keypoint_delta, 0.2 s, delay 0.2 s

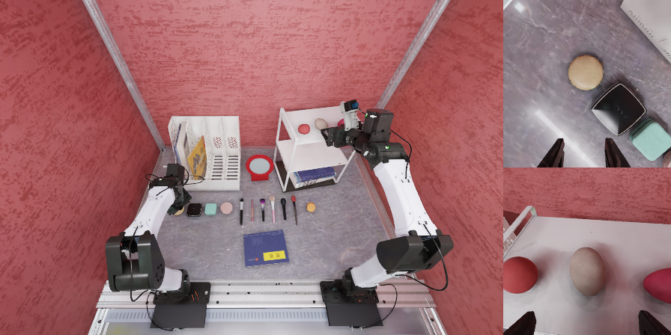R 304 489 580, -28 40 87, 95 0 31, 80. L -306 757 409, -25 94 24, 69 0 72, 32. Camera 884, 0 78 63, 100 0 0

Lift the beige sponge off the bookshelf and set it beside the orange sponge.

R494507523496498500505498502 L500500500497500497504500503
